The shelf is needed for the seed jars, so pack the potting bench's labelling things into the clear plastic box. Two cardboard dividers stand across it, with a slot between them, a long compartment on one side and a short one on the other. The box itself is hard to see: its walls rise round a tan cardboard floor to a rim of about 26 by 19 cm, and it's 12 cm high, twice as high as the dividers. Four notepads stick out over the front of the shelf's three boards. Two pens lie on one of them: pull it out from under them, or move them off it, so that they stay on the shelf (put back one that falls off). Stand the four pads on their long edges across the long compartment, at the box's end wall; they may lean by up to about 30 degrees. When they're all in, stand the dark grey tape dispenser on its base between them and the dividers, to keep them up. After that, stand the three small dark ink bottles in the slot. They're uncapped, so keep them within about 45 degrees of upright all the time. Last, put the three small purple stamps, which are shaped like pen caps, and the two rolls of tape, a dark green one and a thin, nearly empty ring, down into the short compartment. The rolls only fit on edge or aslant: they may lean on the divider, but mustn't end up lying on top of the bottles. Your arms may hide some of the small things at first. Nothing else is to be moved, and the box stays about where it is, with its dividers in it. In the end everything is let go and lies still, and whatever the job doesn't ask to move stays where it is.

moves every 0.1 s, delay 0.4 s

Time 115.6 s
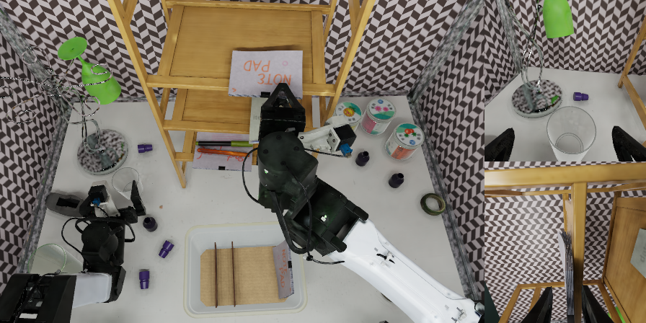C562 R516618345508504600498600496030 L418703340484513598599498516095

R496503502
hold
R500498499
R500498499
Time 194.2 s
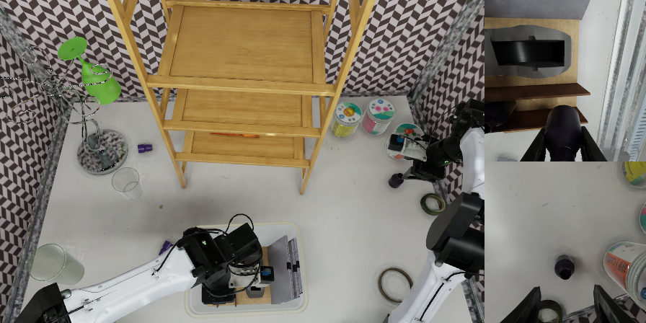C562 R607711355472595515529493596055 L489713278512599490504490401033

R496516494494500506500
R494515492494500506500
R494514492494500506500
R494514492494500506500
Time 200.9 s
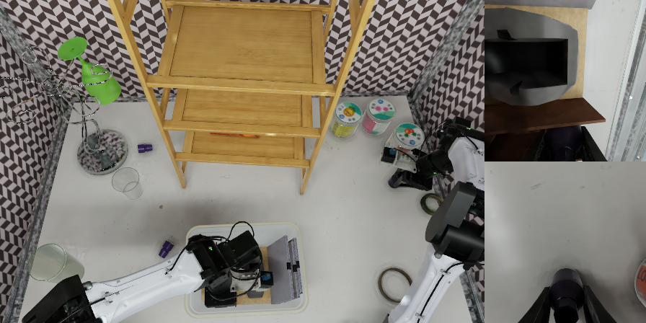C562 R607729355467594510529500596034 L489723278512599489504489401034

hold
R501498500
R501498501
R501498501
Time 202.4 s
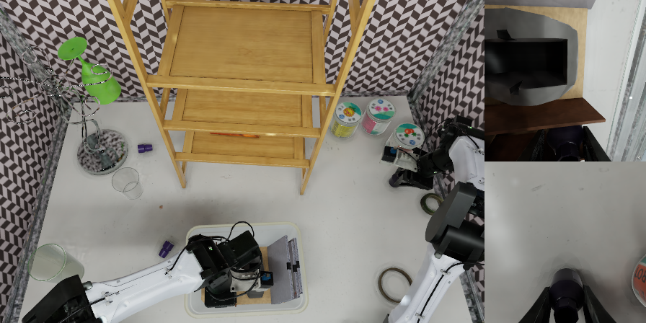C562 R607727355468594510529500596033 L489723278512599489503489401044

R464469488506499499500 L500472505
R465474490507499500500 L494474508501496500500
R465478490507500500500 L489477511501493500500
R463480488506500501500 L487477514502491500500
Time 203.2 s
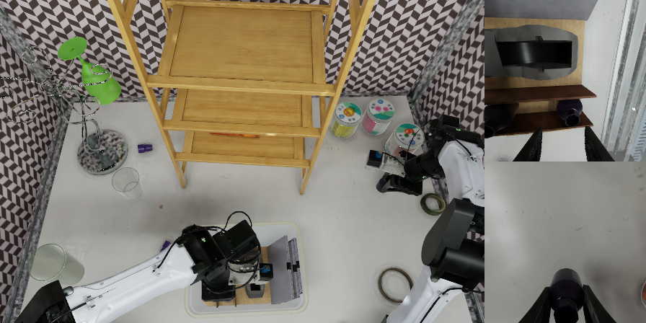C562 R589715344467594509525500597033 L488712281514599491506490401042

R459479487507500501500 L481480526506483498500
R459479486506500501500 L481481528506482498500
R472484491505501501500 L487486520505487499500
R473484491505502501500 L486488521505487499500
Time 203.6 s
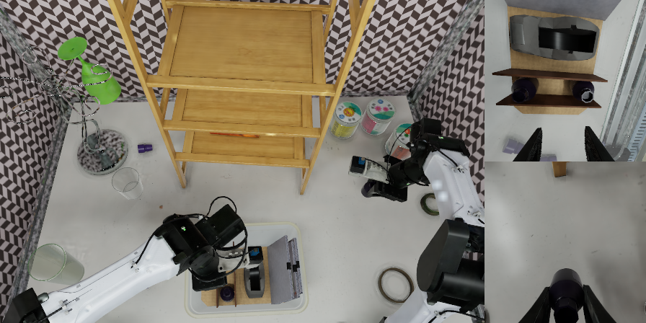C562 R577710338467594512523496597033 L483705287517598496518493402042

R471485489504501501500 L483489524505485498500
R463483484504500501500 L478488529506482498500
R472485489505500500500 L484490523505486498500
R474485488504501500500 L483493522505486498500
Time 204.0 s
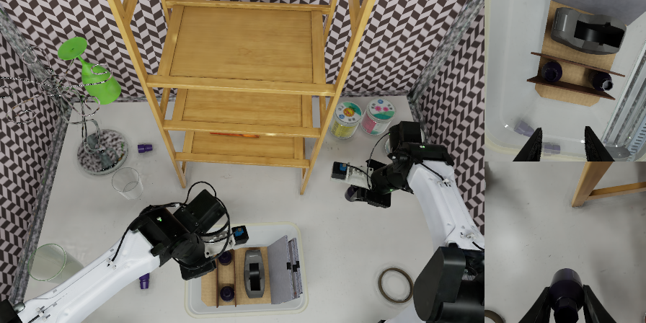C562 R566705334466593514521493598033 L478701293520598503530496405042

R473486487503501500500 L481496524505485498500
R467485484 L475496530506482497500
R475487487503500499500 L483498523506486498500
R477487486 L482502523505486498504
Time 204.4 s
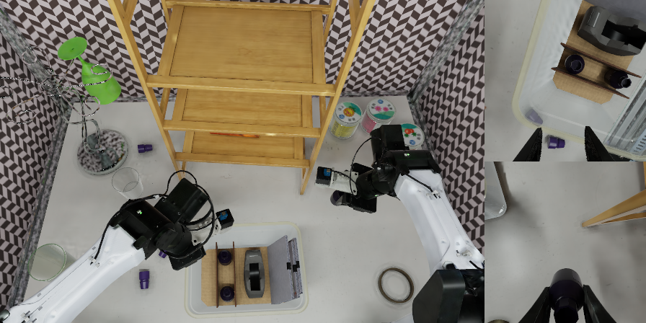C562 R556700330465592514518492598033 L472698299521597508543499410042

R475488484502501499500 L480504526506485498500
R468486481502500499500 L474504531506482498500
R463486478501499499500 L472504534507481497505
R465487479501500499500 L473503534508481497505
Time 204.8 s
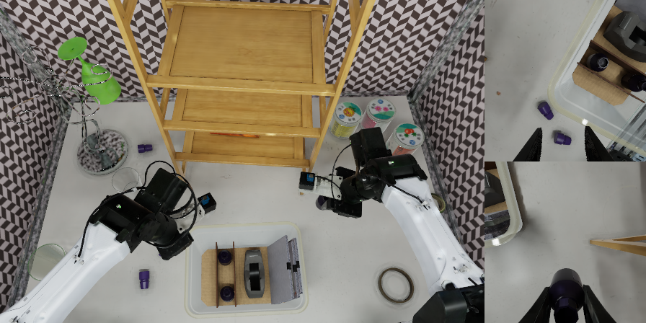C562 R546697325464592514516491598033 L465697305522596515555501417043

R466487481502500499500 L473505534508481497500
R465488483503500500500 L474505534508482497505
R464488484503500501500 L474505536508482496505
R463490484503500501500 L474505537508481497500
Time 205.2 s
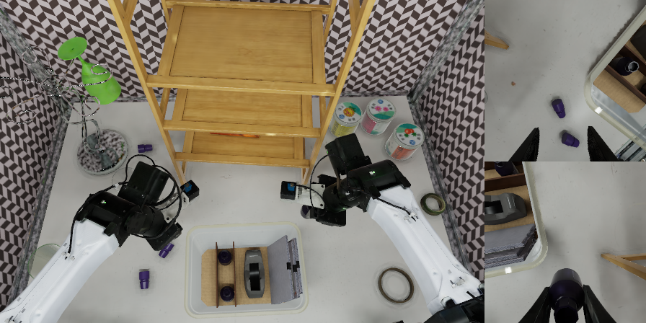C562 R534695317465593509510495599033 L455698312520595523569502428050

R475490491504502501500 L483505528506486497500
R475495492504502501500 L485507529505486498506
R472500491503502501500 L483510531505485498506
R464503487503500502500 L478511536505482498500
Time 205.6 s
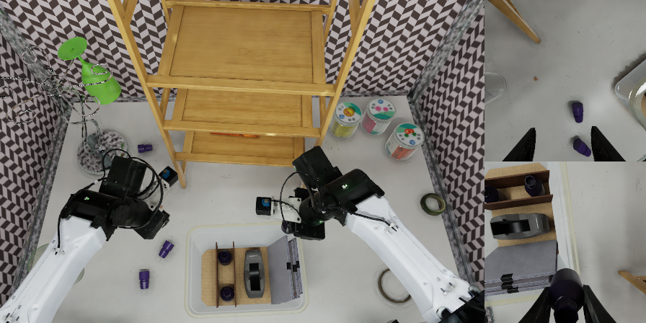C562 R522694309466594504505497600033 L446699320518593532581504441054

R471503493503500502500 L482509530504486498500
R471508495503501502500 L485509532505486499505
R469512495503501502500 L487508537505485499505
R462515489502499502500 L486508544506482499500
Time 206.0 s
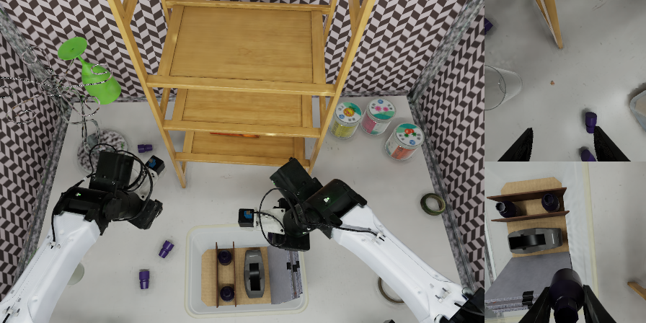C562 R513694302467594502502499600033 L441700327516591537588504452060

R471512493502500502500 L488504537506485499500
R473516494502501502500 L489500541508484500500
R472518494503501502500 L490499545508483500500
R467522489502499502500 L490502552508482500500
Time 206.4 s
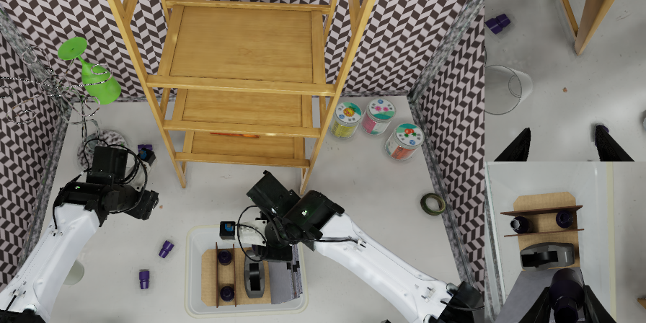C562 R504697297467594500499500600033 L438704333513591539593502462064

R466528487502499502500 L489507555508480500500
R468530491502500503500 L488509555507479500500
R473526495503501504500 L489506551507480500500
R480516501504502504500 L488508551508479500500
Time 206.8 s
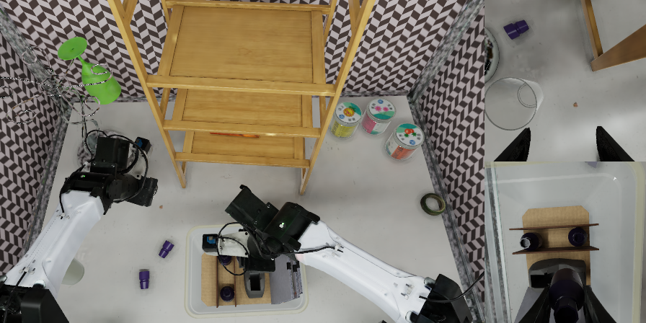C562 R496703292468595497496502600033 L436706343508590543597503474064

R487506505504502505500 L487512551507479500500
R491501506504502504500 L488512546507481500500
R494501505504501503500 L486515544506481500500
R495501505503501503500 L484515540506482500500
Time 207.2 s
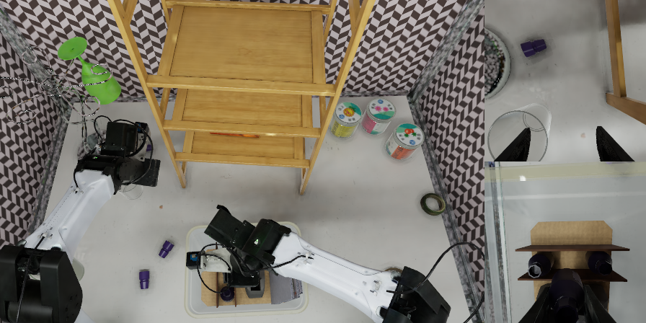C562 R490711287469595495494504600033 L434709355502589546599504489064

R496501504503501503500 L484513539506483499500
R496501503503501502500 L485510532505486500500
R498499503 L486509527504489500500
R498497502 L487507524504490500500
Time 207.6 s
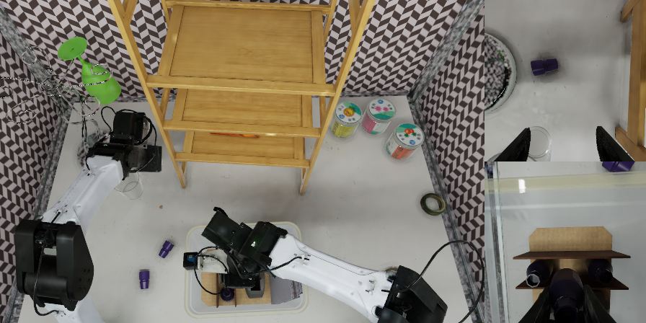C562 R488711288467594496495503600033 L432714366495588547600503504064

R499497501 L487508522504491500500
R500498500 L487510519503492500500
R500498499 L488510517503493500500
R500498499 L488508518503493500500
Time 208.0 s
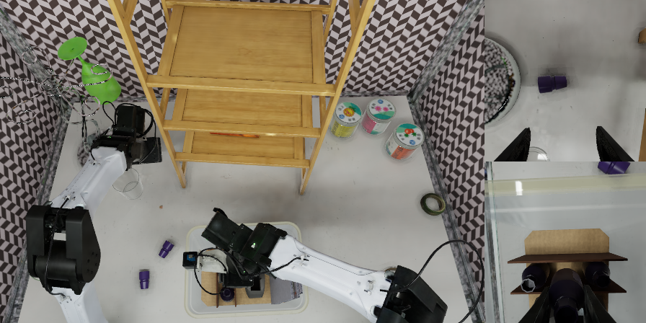C562 R488712289466594498496500600033 L429717373493587548599502512064

R501498499 L489508518503493500500
R501498499 L490508519503494500500
L491508515503494501500
L492507512503495501500
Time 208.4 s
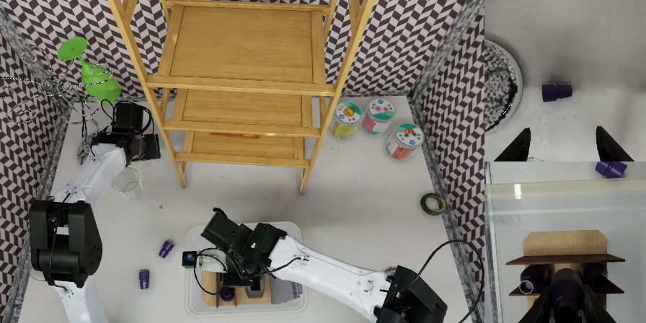C562 R487712289466594499496500600033 L427719375492588547599501516064

L493506510503496501500
L493505510503496501500
L493505510503496501500
L493505510502496501500
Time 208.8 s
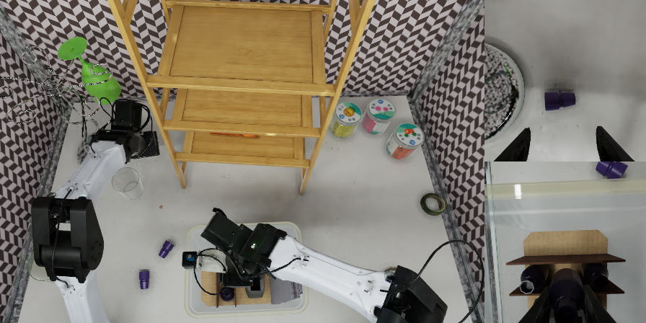C562 R487712289466594499496500600033 L426720377491587548598500518064

L494505509502496501500
L495503507502497501500
L498500504
L499498502
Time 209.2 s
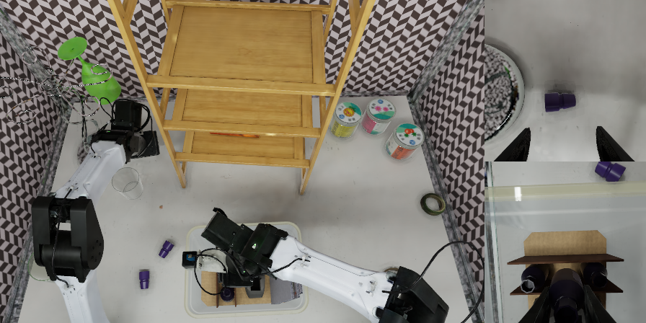C562 R487711289465594499496500600033 L426720378491587549598500519064

hold
hold
hold
hold
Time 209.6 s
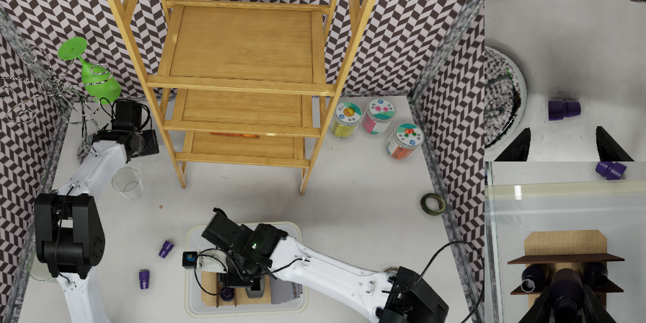C562 R488711289466594499496500600033 L425721380488586550598501522064

R499500500
R497500500
R497501500
R498500500
R498503501
R498506501499500499500
R499509501499500498500
R499512501498500497500
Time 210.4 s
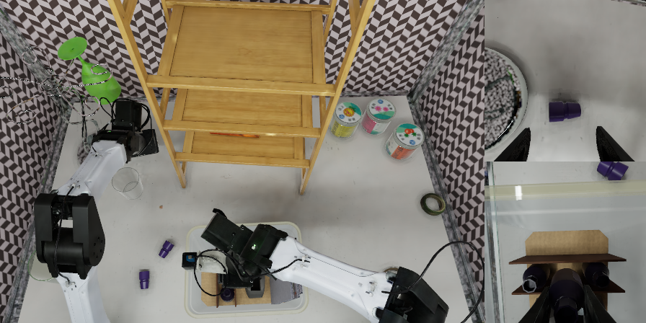C562 R487712288466594499496500600033 L424721380488586550598501522064

R499513501498500497500
R499516501498500496500
R499517501497500496500
R499516501498500496500
R499513501498500497500
R499510501
R499509501
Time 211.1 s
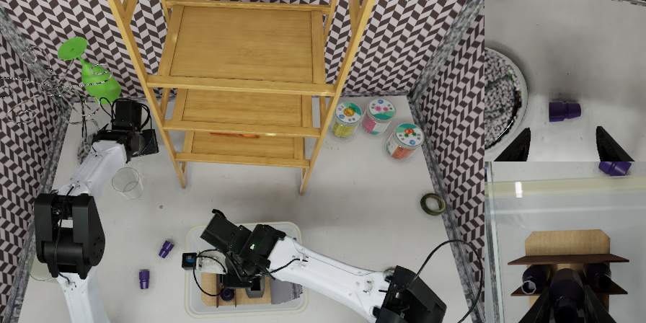C562 R488713288467594498496501600033 L424721380488586550598501522064

R499509501
R499509501
R499508501
R498504501
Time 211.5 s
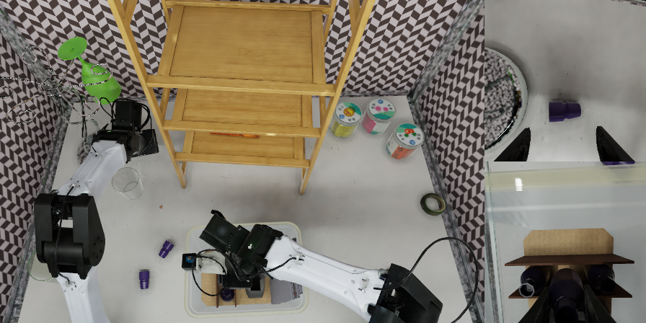C562 R488714288468595497496502600033 L424721380488586550598501522064

R498501501
R498499502
R498498502
R498498501
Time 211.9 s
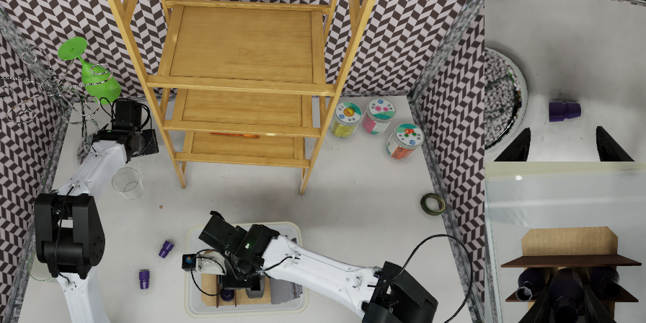C562 R488717288471596496496503600033 L424721380488586550598501522064

R499499501
R499498501
R499499501
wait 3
R499504501501500503500 L501507503500499500500
R500509501503500505500 L501514506500498500500
R501510500503499505500 L500515506
R501509499502499504500 L500520508
R497502501502500505500 L500523509
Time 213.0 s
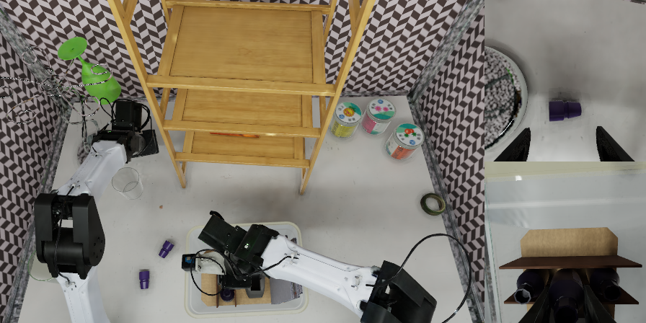C562 R487717288470595496496503600033 L424722379488586550598501522064

R497501501502500504500 L500523509
R500503499 L499521509
R501502499 L499517508
L499516508
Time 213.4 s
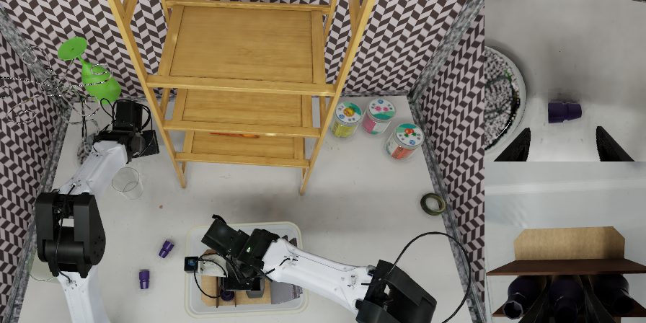C562 R487721288467595498496501600034 L424724380488586549598501522064

L499517508
L498519508
L498518507
L498515506500498500495
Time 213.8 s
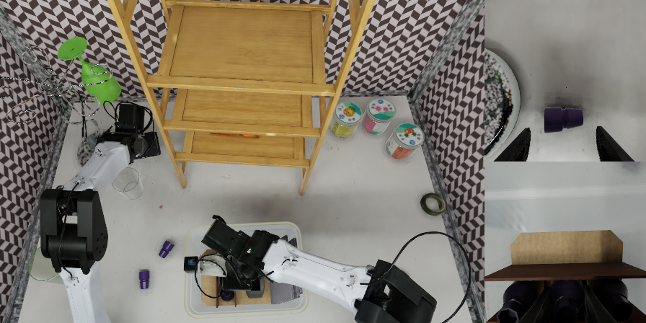C562 R487722288467594498496501600034 L425727381488586549597501522064

R501498499 L498512505500498500495
R501497499 L498510505501498500494
R501496499 L498510505501498500494
R501497499 L498510505501498501494
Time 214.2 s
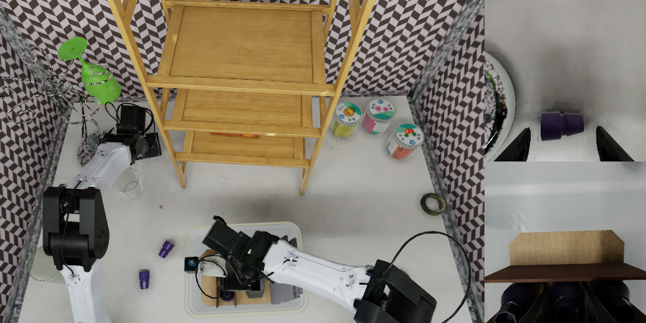C562 R487723288466594498496500600034 L425729382488586549597501522063

L498509504500498501494
L498506502500499501494
L498500502500499501494
L499496503501500500494
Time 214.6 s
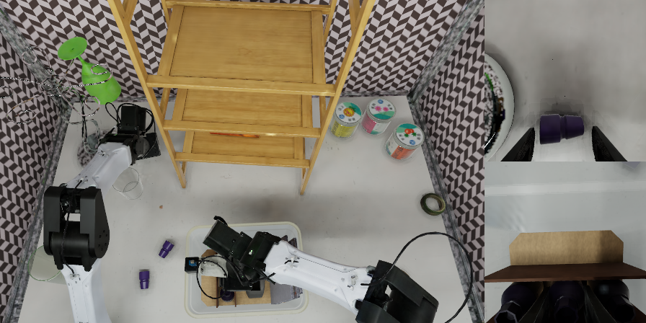C562 R487722288465594499496500600034 L425730382488586550597500523054

L499495503501500500494
L500496503501500500494
L500496502501500500494
L500497501501500500495
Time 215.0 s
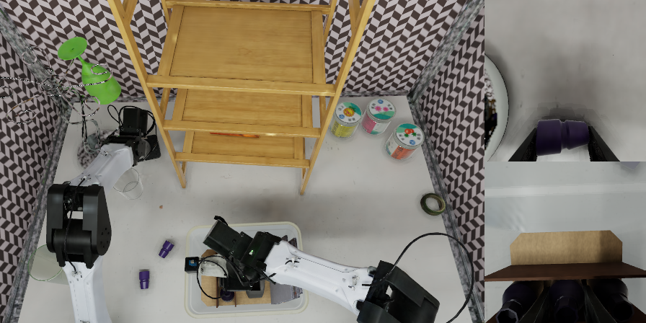C562 R487722288465594499496500600034 L424733382487587548597501524045

L500499500500500500495
L500499500500500500507
hold
hold
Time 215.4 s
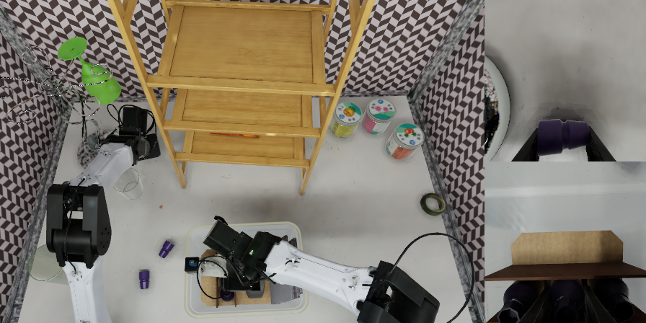C562 R487722288465594498496500600034 L424732383487586549597501524043

hold
R500500500500500500514 L501488497
R500500501500500500508 L501478494
R501496501 L506468485500504501500
